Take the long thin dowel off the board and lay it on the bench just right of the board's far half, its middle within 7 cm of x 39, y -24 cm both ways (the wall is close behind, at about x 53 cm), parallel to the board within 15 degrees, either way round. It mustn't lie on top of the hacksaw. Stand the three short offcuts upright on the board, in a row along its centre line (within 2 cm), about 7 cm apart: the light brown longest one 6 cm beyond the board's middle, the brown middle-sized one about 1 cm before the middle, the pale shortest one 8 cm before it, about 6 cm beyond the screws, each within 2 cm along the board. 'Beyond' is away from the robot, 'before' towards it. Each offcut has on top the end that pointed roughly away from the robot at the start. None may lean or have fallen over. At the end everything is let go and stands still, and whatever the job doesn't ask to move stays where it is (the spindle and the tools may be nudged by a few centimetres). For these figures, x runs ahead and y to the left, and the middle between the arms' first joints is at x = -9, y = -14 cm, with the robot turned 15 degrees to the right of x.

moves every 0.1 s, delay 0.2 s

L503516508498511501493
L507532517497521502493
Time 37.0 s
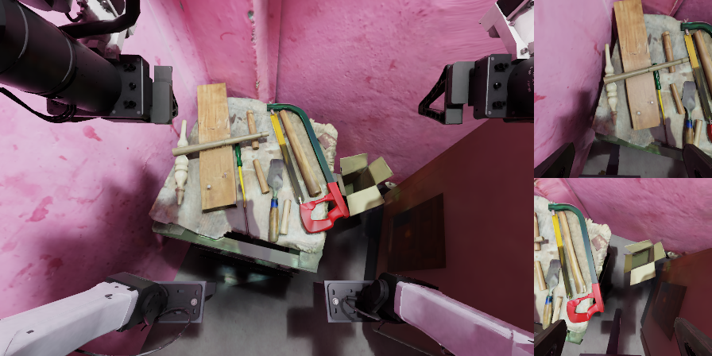C566 R573566308497589546600501504092 L459567307499589545600502499091

L509545522495531503488
L512548521494536504492
L513549521494539504489
L514548521495540504492
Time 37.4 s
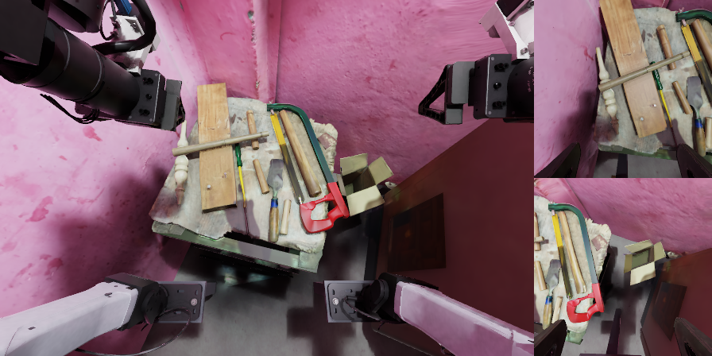C566 R573566308497589546600501504092 L460581315507591540597504475077

L513548522495540503488
L513547522495540503492
L513547522495540502489
L513547522496541502492
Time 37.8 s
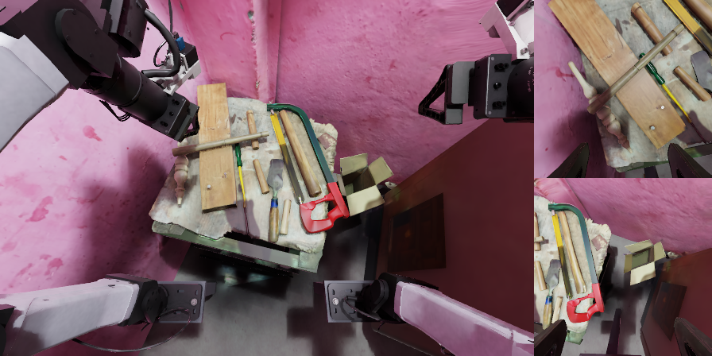C566 R573566308497589546600501504092 L463595321515594530583504445064

L513547523497541501488
L513545525498540501492
L513540528499540500489
L513537532501539500492
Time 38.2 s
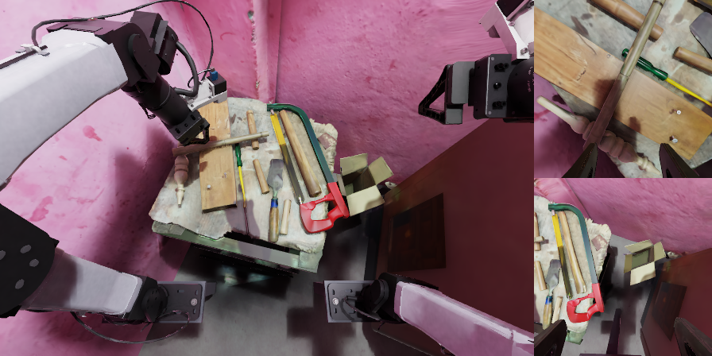C566 R573566308497589546600501504092 L466616328521597511553498415048

L510521524503529499500
L507507514504518498500
L506494510505510497500
L506491510505506497500
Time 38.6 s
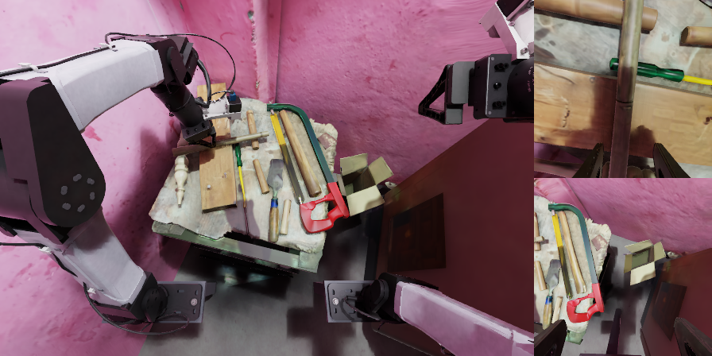C566 R573566308497589546600501504092 L468625332521598502530496405043

L505492509504503497500
L505493508503502497500
L504494507503501497500
L503497504
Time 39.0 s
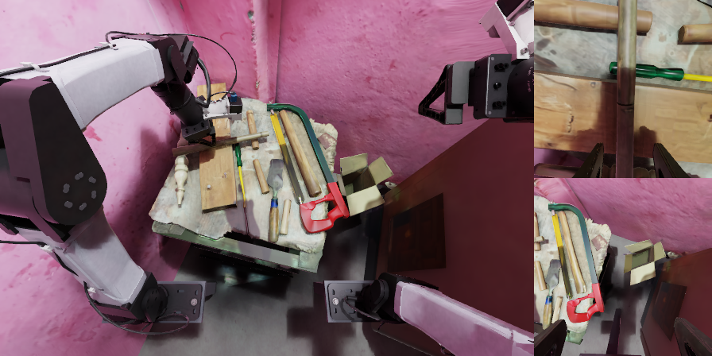C566 R573566308497589546600501504092 L469623334523597505526498403043

L501499502
hold
hold
hold
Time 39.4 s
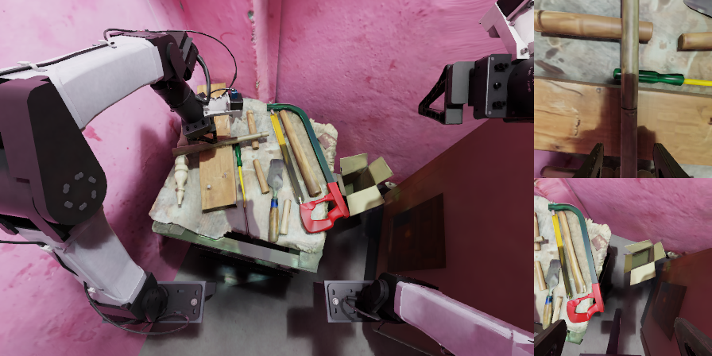C566 R573566308497589546600501504092 L469623334525597506525499403043

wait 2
L501511500
L502522499
L502530494
L502534487494500501500
L501530487494500501500
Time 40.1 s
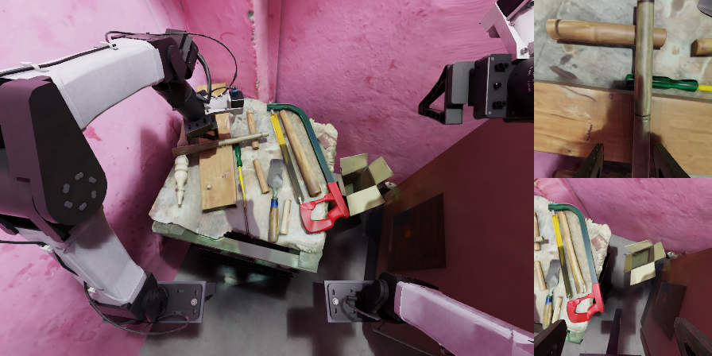C566 R573566308497589546600501504092 L470626337526596511525504403043

L501525487494500501500
L501518488495500501500
L501514489495500501500
L500513490495500501500
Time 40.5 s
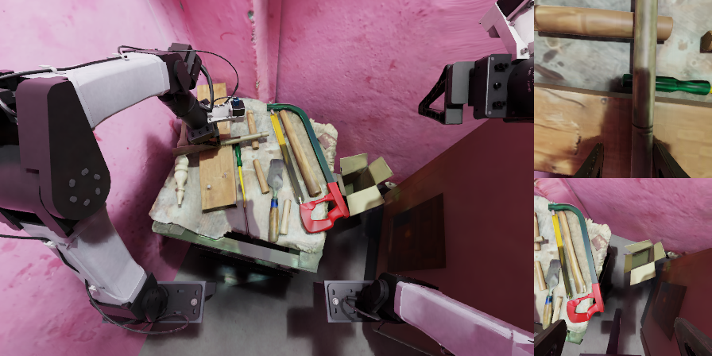C566 R573566308497589546600501504092 L470630337525596510525503403043

L500512490495499501500
L501512490495500501500
L501511490495500501500
L500510491496499501500
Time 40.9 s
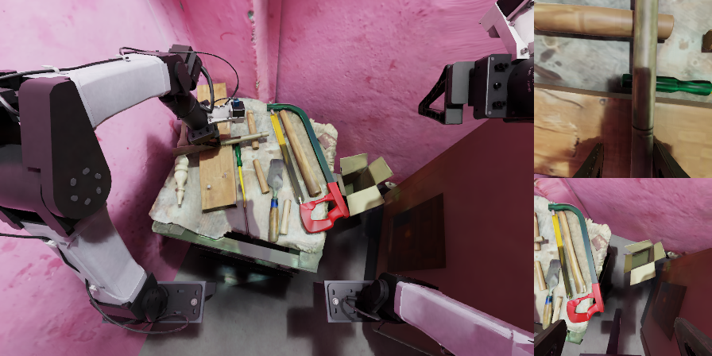C566 R573566308497589546600501504092 L470631337525596509525502403043

L501507493497499501500
L501503496
hold
hold
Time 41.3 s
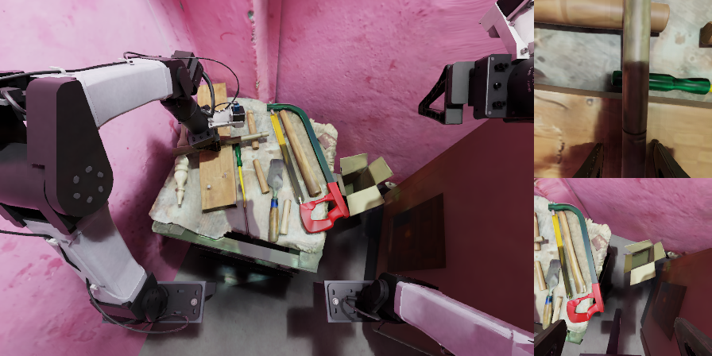C566 R573566308497589546600501504092 L470633335525597506526499403043

hold
hold
L499500499500500501460
L499500500500500501460
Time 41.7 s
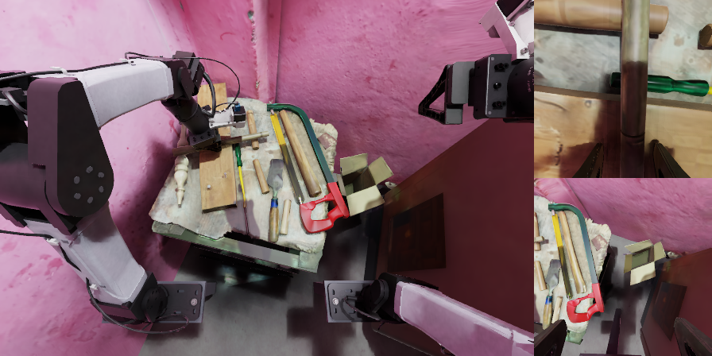C566 R573566308497589546600501504092 L470634335525597506526499404043

L499500500500500501480
L499499501500500500481
L499499501500500500481
L499497501
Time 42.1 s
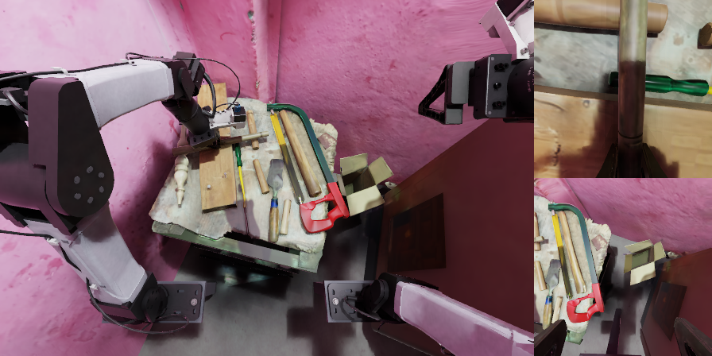C566 R573566308497589546600501504092 L470634334524597505527498404020

L500495501
L501480504501496500490
L502464506501491500490
L506463515503480500490
L509466524507472500490
L510473524506466500490
L509475525507462500490
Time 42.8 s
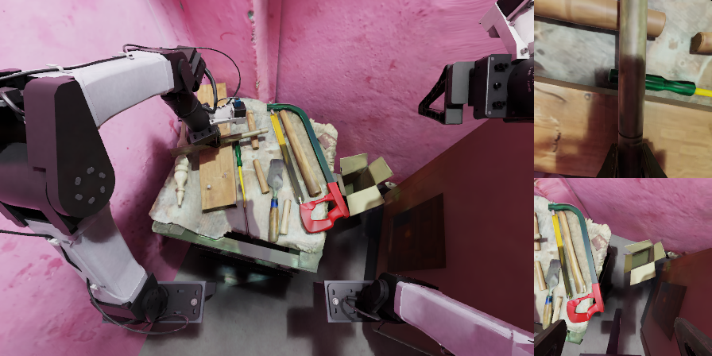C566 R573566308497589546600501504092 L471630334522598503539494408020

L508475528508461499490
L508477526507460499490
L507477527507459500490
L507478527507459500490
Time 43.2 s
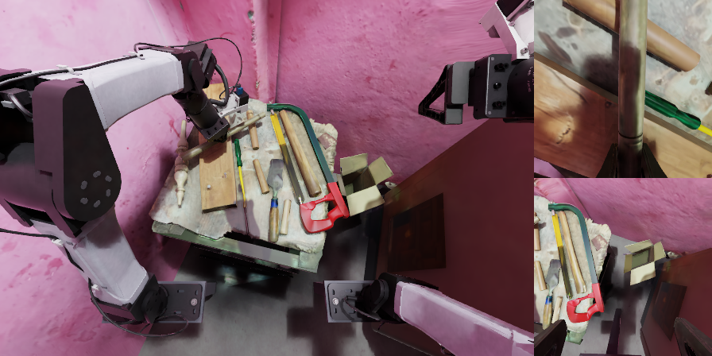C566 R573566308497589546600501504092 L475629338516598512572497431020

L507481527506459500490
L506486526505459500490
L505491525504459500490
L505494523503459501490
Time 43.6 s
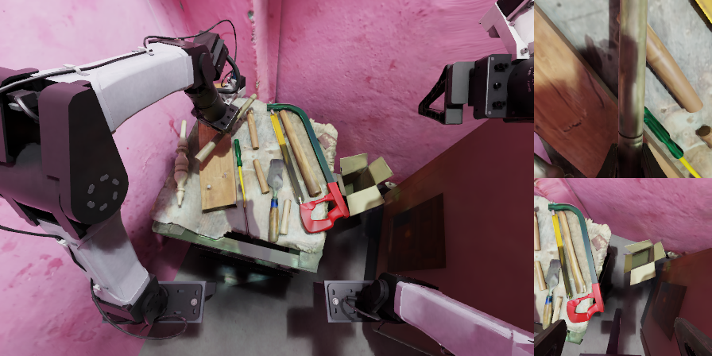C566 R573566308497589546600501504092 L478626344509598520593499463020

L505496523503458501490
L506497525504458501490
L507505527504460501490
L507513529505462501490
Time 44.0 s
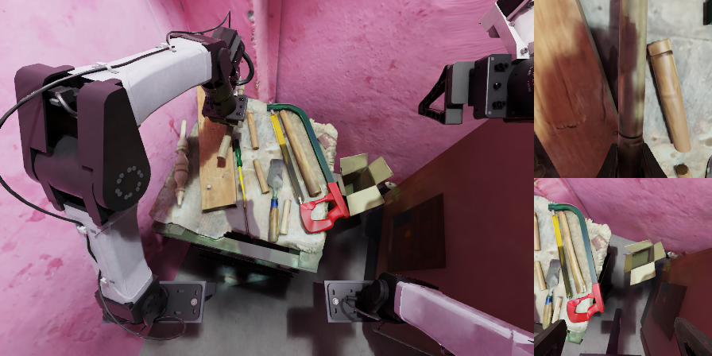C566 R573566308497589546600501504092 L481627349501598520600500496020

L503510521504473501490
L499501513504483501490
L497491510505491501490
L498486511505496501490
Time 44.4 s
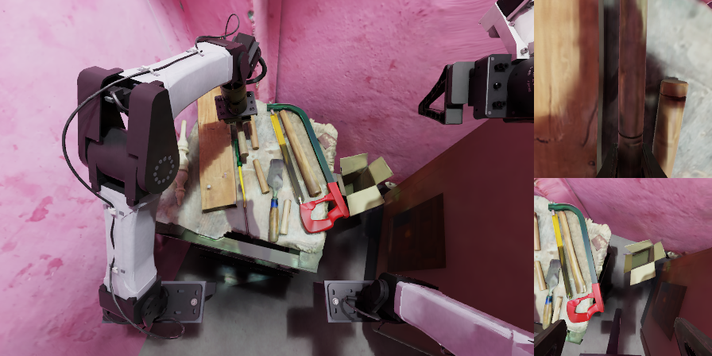C566 R573566308497589546600501504092 L484634353494598518597501524020

L498487510505498501490
L499488510505499501490
L498492507504499501490
L499493505
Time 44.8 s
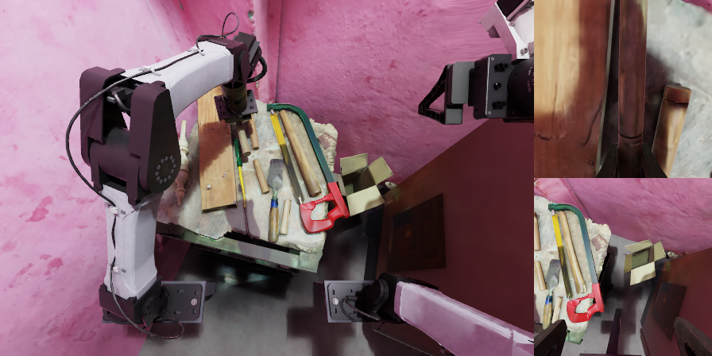C566 R573566308497589546600501504092 L483632355493598520596502528020

L500494504
L501494504
L501495503
L501495502
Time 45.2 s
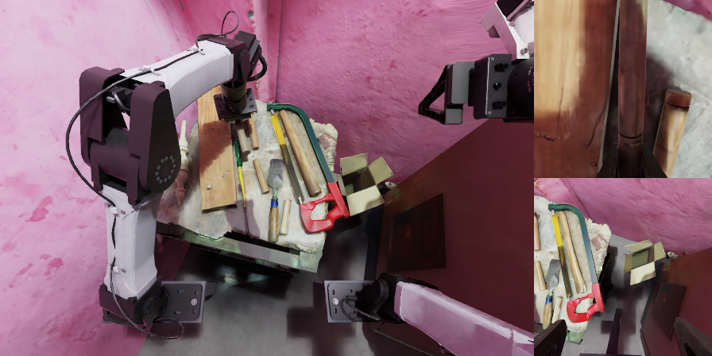C566 R573566308497589546600501504092 L483632355492597522596502528020

L500497500
L500497500
L500497500
L500497500
L500497500
L500497500
L500497499
L500497499
L500497500
hold
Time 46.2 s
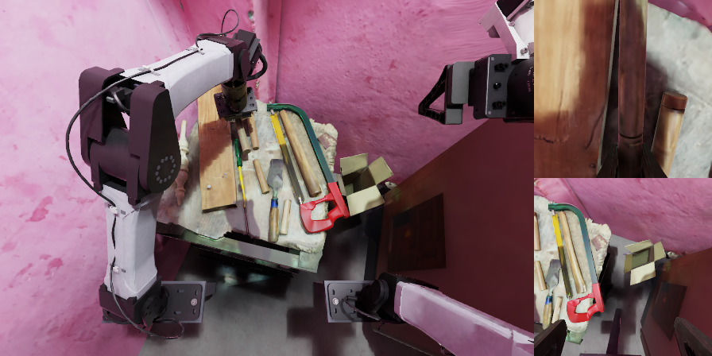C566 R573566308497589546600501504092 L483631356492597523596501528020

hold
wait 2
L501511498
L503521497
L503528494
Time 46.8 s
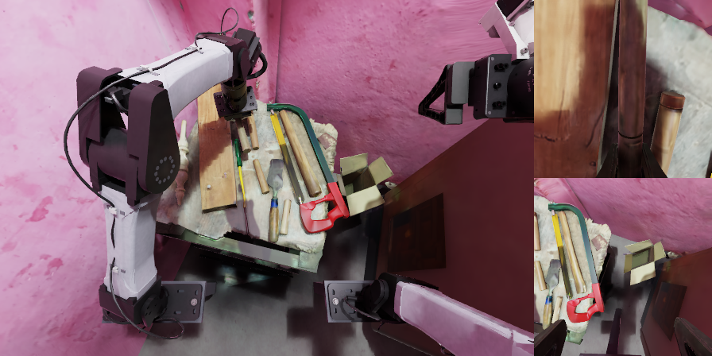C566 R573566308497589546600501504092 L483631357493597525596500528020

L502531490496500501490
L501527491496500501490
L500526492496500501490
L500523492496499502490
